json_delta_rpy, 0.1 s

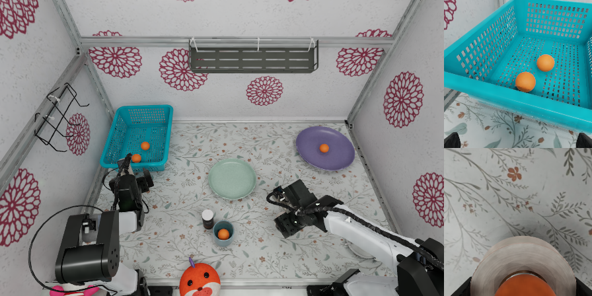R 224 -170 53, 26 15 -95, 52 -85 0, 73. L 391 392 106, 89 32 -33, 34 -94 0, 92. Camera -109 53 880, 63 0 -78, 0 -100 0

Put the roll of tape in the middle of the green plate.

{"right": {"position": {"x": 23.4, "y": 20.7, "z": 10.1}, "rotation": {"roll": 0.6, "pitch": -0.9, "yaw": 0.6}, "grip": 0.68}}
